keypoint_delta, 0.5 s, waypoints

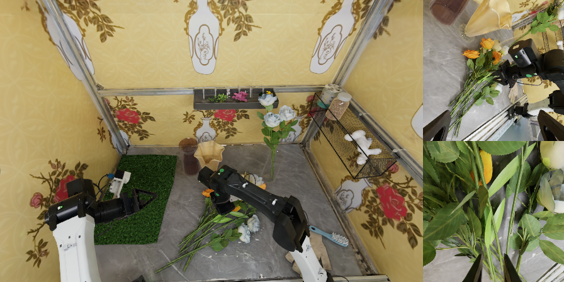R 43 773 332, 4 100 -6, 45 -7 -89, 23. L -217 571 281, 71 49 51, 62 -77 -12, 94. Camera 877, 0 72 70, 100 0 0

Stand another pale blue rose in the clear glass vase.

R511554485517503484516492475 L500500500500500500500500500
